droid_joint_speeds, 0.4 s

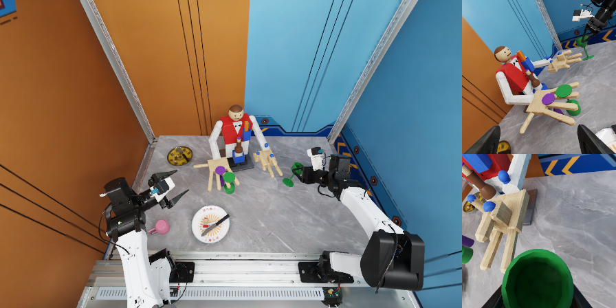R joints -5 74 50 -15 -34 0, 366 -241 188, 67 50 -55, 35 -87 -36, 52. L joints 28 42 45 -32 75 56, 226 239 318, 65 -75 -13, -70 -52 -48, 76. Camera -123 55 885, 64 1 -77, 0 -100 -1

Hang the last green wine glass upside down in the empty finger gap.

[-0.03, -0.35, -0.13, -0.35, -0.28, 0.30, 0.89, -0.33, -0.09, -0.10, 0.36, -0.06, 0.04, 0.19]
